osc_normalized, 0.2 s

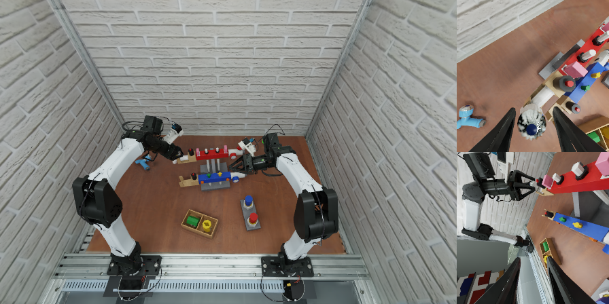R 315 -91 242, -1 94 -35, 37 -32 -87, 39. L 435 176 203, 42 -37 -83, -60 -80 5, 54. Camera -140 -73 889, 64 1 -77, 1 -100 0

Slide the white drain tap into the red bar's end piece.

[0.000, 0.000, 0.000, 0.000, 0.000, 0.000, 0.13, -0.001, -0.007, 0.004, -0.002, 0.000, -0.004, -0.28]
